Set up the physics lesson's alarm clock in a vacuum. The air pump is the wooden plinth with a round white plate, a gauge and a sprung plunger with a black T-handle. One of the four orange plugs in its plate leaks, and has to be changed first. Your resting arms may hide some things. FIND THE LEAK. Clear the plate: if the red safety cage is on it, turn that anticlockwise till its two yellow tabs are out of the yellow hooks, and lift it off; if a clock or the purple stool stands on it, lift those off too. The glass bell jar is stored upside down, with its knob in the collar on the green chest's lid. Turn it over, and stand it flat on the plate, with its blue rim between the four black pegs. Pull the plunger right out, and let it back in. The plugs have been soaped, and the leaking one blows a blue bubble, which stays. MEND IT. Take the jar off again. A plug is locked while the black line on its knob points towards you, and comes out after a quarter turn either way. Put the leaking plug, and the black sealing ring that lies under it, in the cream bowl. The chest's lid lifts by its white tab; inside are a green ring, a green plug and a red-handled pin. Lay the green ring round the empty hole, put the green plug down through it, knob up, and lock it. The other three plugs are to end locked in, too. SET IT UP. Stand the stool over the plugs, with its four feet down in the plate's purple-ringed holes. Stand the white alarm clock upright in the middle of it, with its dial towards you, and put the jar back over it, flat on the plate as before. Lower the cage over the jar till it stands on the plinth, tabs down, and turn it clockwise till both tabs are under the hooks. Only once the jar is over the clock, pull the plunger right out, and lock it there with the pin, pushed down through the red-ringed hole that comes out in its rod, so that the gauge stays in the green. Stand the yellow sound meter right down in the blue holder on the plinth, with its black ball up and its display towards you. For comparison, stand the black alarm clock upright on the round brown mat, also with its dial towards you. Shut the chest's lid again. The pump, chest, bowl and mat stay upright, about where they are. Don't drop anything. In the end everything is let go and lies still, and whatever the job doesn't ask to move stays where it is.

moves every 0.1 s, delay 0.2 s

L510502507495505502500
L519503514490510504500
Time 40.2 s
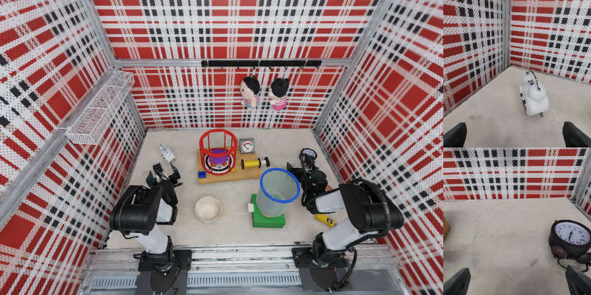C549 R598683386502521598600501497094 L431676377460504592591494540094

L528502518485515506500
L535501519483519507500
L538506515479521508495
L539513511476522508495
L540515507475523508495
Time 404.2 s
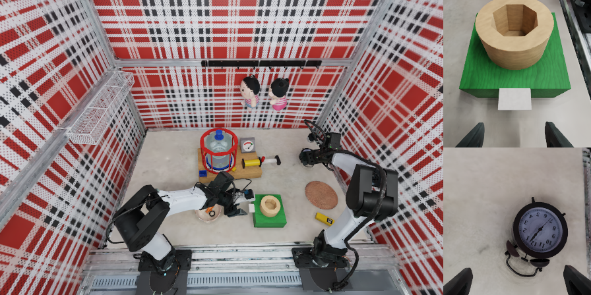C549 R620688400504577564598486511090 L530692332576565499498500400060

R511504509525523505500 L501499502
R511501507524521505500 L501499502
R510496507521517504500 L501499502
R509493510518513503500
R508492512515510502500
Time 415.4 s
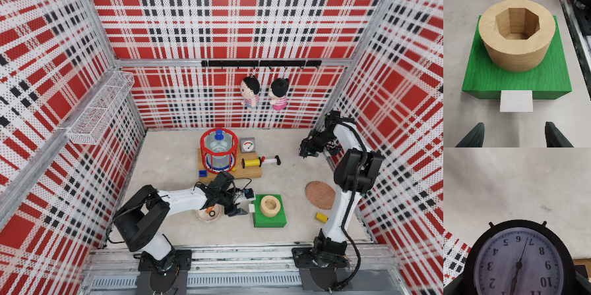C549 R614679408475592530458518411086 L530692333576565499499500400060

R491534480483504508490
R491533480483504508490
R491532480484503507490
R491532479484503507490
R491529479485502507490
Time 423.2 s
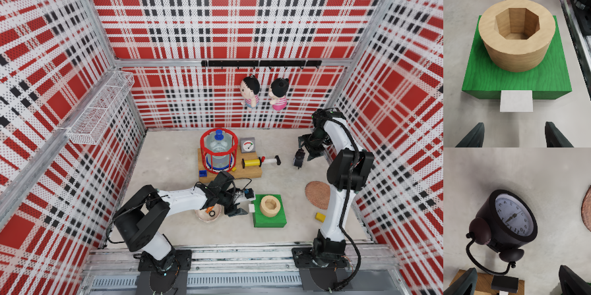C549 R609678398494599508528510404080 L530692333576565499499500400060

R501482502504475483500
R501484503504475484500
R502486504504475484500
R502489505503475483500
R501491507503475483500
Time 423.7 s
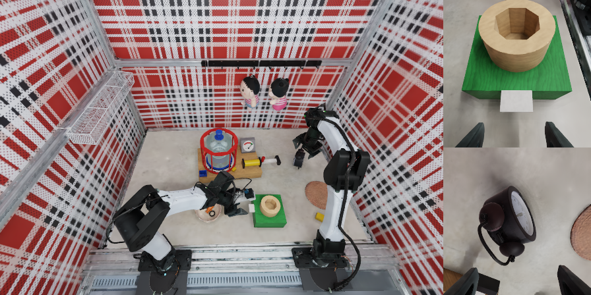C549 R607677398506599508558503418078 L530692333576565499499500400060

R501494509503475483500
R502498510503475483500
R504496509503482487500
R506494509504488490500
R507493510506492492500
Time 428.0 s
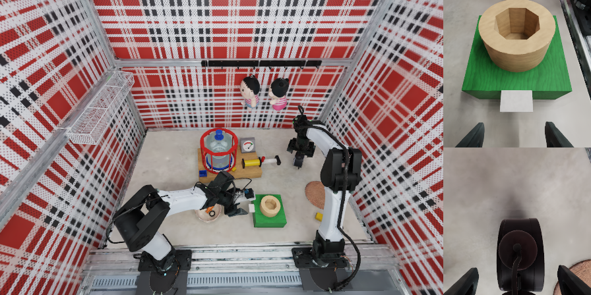C549 R608687404527594519586485451078 L530692333576565499499500400060

R502522497495499501500
R502520497495500501500
R500514498496500501500
R499506499
hold
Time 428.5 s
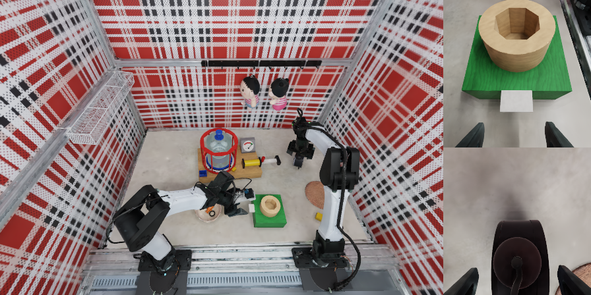C549 R609692404527595515586483452078 L530692333576565499499500400060

R499497500
R499497500
R499497500
R500497500
R500497500
R500497501
R500497501
R500497501
R500497501
R500497501501500500460
R500497501501500500460
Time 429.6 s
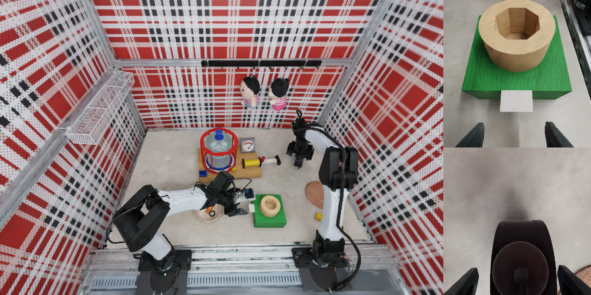C549 R609694403527595514586483452078 L530692333576565499499500400060

R500497501501500500474
R499498501501500500489
R499498501501500500489
R499498500501500500489
R500498500
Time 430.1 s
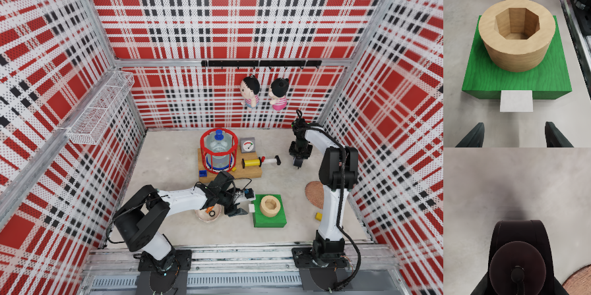C549 R609694403527595514586483452044 L530692333576565499499500400060

R500498500
R500492500
R500487500
R500478500
R501469501
R501472502
R501481500
R501489498
R501492498
R501492500
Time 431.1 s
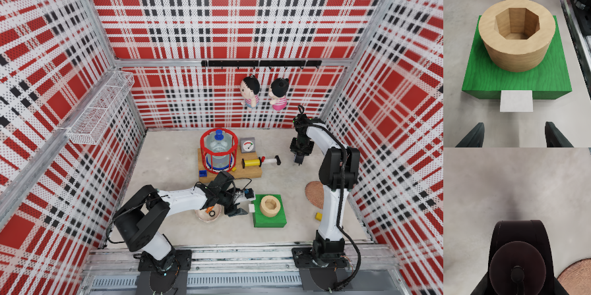C549 R609688404526595514586484452044 L530692333576565499499500400060

R501491501
R501491502
R501492502
R501493502
R502496501
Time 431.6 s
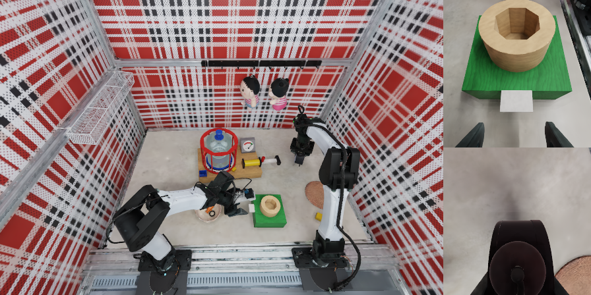C549 R609687403526596513586483452044 L530692333576565499499500400060

R502498501
hold
hold
hold
hold
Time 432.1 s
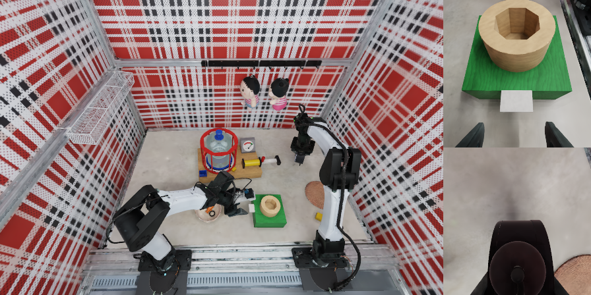C549 R609685403526595514586483452044 L530692333576565499499500400060

R505494493500505500490
R509486486500510501490
R515486476500516501490
R520489469500522502490
R521498463499525502490
R520508460497527502490
R517514458495527503490
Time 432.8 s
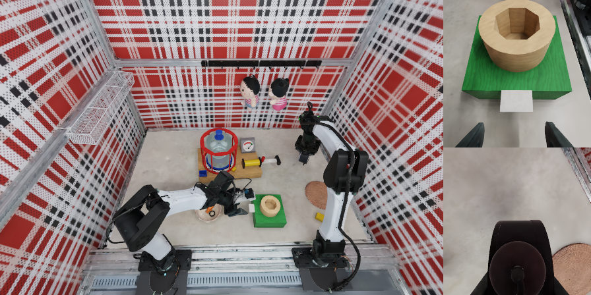C549 R613679399527595514579486440044 L530692333576565499499500400060

R515514459496527502490
R514512458497528502490
R514509458498528501490
R513508457498528501490
R512508456497528501490
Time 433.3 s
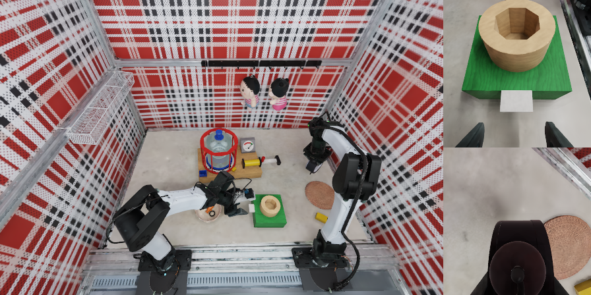C549 R621681383528596503554487417044 L530692333576565499499500400060

R510509455496528501490
R509509455496527500490
R505509465495520500490
R504510467495518500490
R503512469495517500490
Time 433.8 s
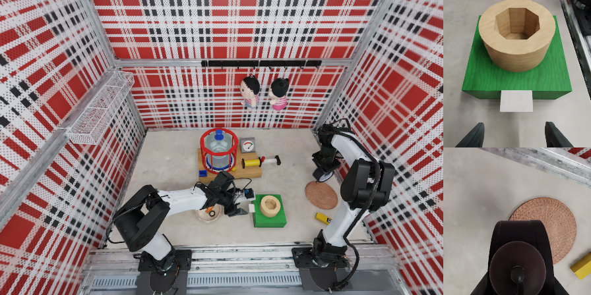C549 R625680371527596496528488405044 L530692333576565499499500400060

R503513467495517500490
R503511473495514500490
R502513478495511500490
R501516481495509500490
R500518481494507500490
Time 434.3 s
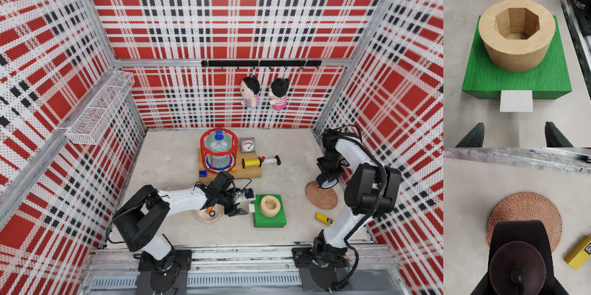C549 R627681363526596491511488401044 L530692333576565499499500400060

R501517484495507500490
R501515486496506500490
R502515485496506500490
R501515485496505500490
R501513487496504500490
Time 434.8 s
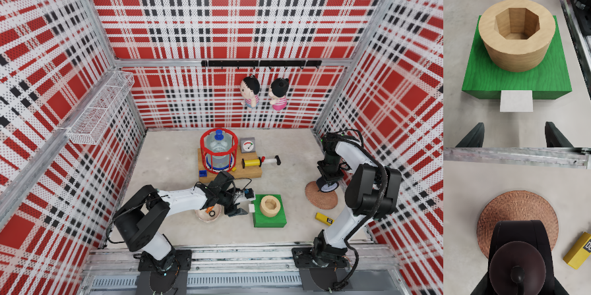C549 R627684360526596488504487401044 L530692333576565499499500400060

R500510489496503500490
R500509490496503500490
R500509489495503501490
R500509489495502501490
R500508490495502501490
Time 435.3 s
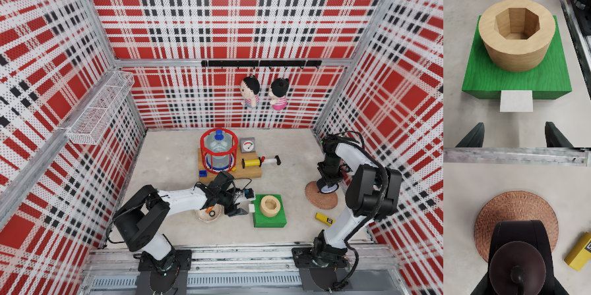C549 R627686359526596488502487401044 L530692333576565499499500400060

R499506493496501500490
R499504495497500500490
R499503496
R499502497
R499502498
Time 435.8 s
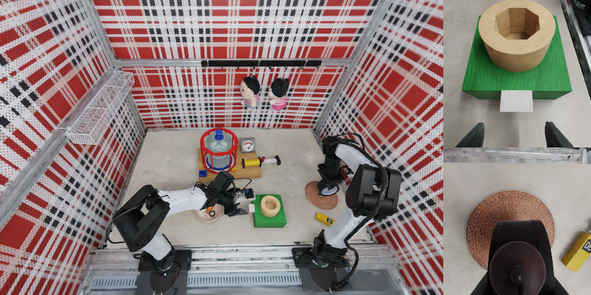C549 R627687357525596486500485401044 L530692333576565499499500400060

R499502499
hold
hold
hold
hold
hold
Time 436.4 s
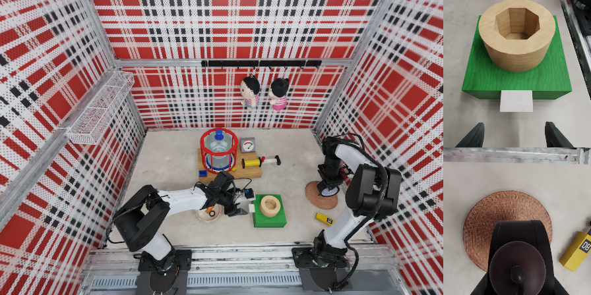C549 R627687357525595484500484401044 L530692333576565499499500400060

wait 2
R500504500
R500508500
R500510501
R501510503501501500490
R501507506
R501507506
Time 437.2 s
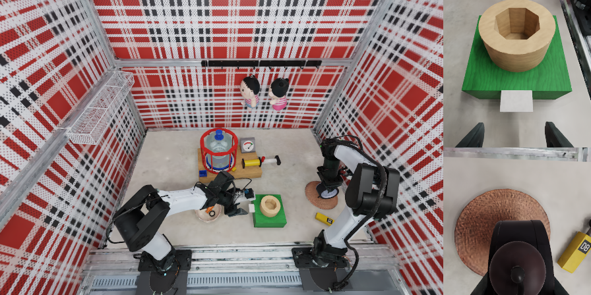C549 R627690355525595482500481402044 L530692333576565499499500400060

R500508506
R500508505
R500505505
R501502505
R501501505
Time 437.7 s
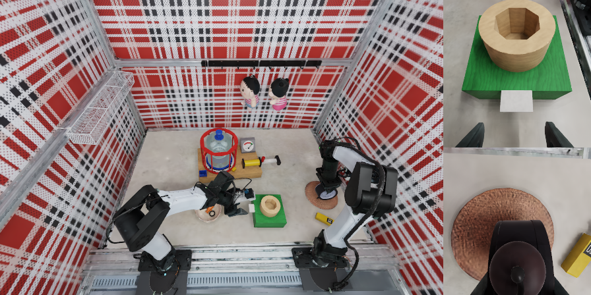C549 R627692355525595481500481402044 L530692333576565499499500400060

R501501505
R501501505
R501501505
R500501505
R500501505
R500501505
R501501504
R501501503
R500501503
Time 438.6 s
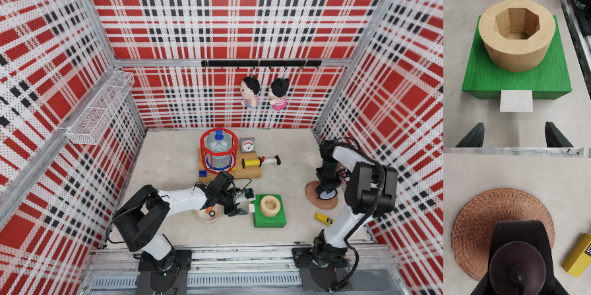C549 R627693355525595481499481402044 L530692333576565499499500400060

R500501503
R500501503
R501501503
R500501503
R500501503
R500501503
R500501503
R500501503
R501501502501500500531 L490493506500497500500
R501501502501499500531 L479485513500494500500
R500499501500499500520 L470479520500489501500
R497498492496499501500 L467474524500486500500
R497498490495499501500 L468475523500486501500
R496491491495500501500 L468478525499484502500
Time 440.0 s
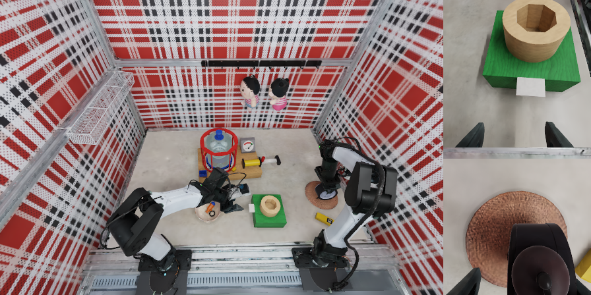C549 R628693359526596487499487401074 L524688338576565505507500400060

R495485493496500501500 L467479527499482502500
R495480497497500501500 L469480525499483502500
R492469499499501501500 L467480524499482502500
R489460496500502502500 L466480524499481502500
R487459493500502503500 L469481521499482502500
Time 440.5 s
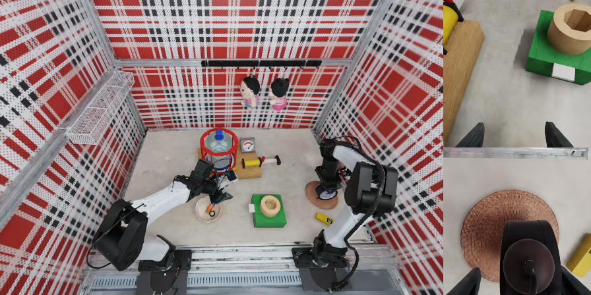C549 R627691358525595484499484401074 L512681348572566520527499404060

R486457483501503505500 L468481520499482501500
R485455475502505506500 L468481519500482501500
R484455470502505507500 L466481518500481501500
R484459465502506507500 L465480517500481501500
R484465460502507508500 L464479515500481501500
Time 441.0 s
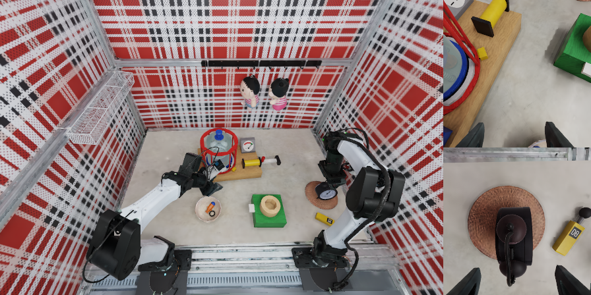C549 R625678355523596485497486401074 L499676356564568534548498412060

R485470457501507509500 L464480514500481501500
R486477452501508509492 L464480511500481501500
R485486449500508510492 L463480510500481501500
R484491449500508510500 L463480509500481501500
R484498451501509511494 L462480506501481501500
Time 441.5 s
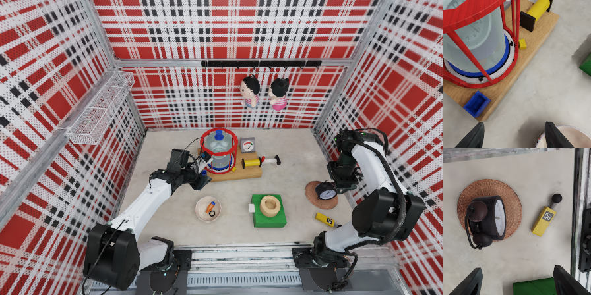C549 R621665342516598489490491401068 L486671362554570547567498426060

R484505452502510511494 L461480504501480501500
R484509454501510511500 L462480502500481501500
R486518463503511511494 L460479500500479501500
R489525471504512512494 L457478498500478501500
R491525480504510511500 L463482496501481501500
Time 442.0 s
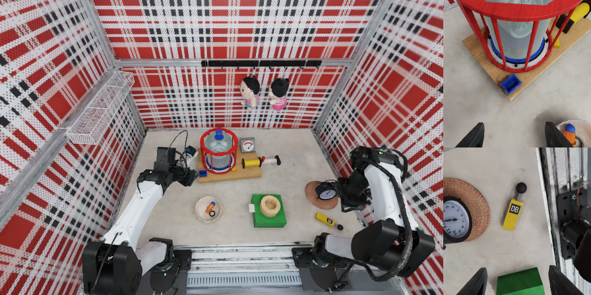C549 R618667323505599490475492403060 L471665364541570558583499444060

R498528495507510509494 L462481493501481500500
R504532507509510508494 L462481490500480500500
R506531510509510506500 L464482490500481501500
R509532516510509505500 L466481487501481501500
R512534521511508504500 L466482484501481501500
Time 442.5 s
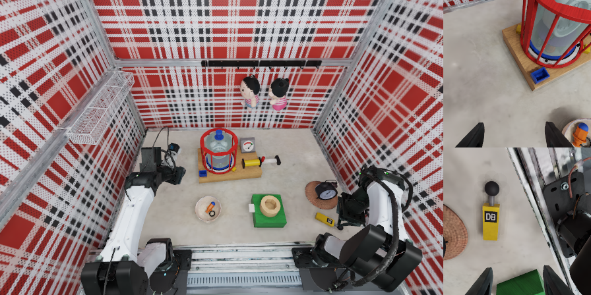C549 R618679315492599492458489410050 L456660362525571566594499466060

R512533521511508504500 L466484484500481501500
R511530522512506502500 L465482481501480501500
R510526523513504500500 L464482477501479501500
R508520520511502499500 L470485478500481500500
R505511515508501500500 L473485477500482500500
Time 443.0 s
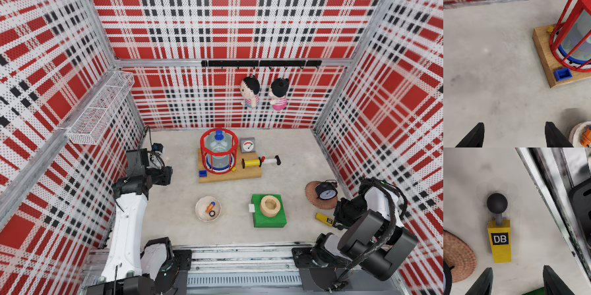C549 R621693318487599500448493415050 L443655357509571570599499488060

R503503511506501500500 L477487478500484500500
R501500508505501501500 L478488478500484501500
R499499505503501501500 L482489481501486501500
R498499503503500502500 L485489484501488501500
R497500503 L487491486501489501500
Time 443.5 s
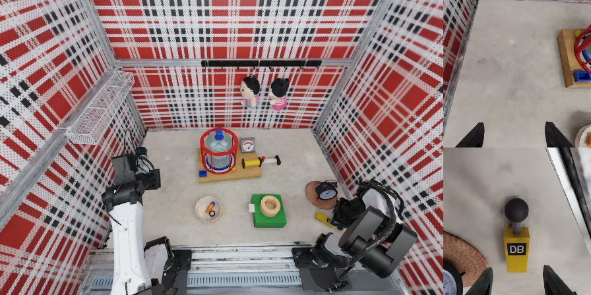C549 R624697322489599507447500416050 L434651349494571570600499509060

R497500502 L489491487501491501500
R498500501 L490491488501492501500
L490491489501492501500
L491491490502493502500
L492491490502493502500
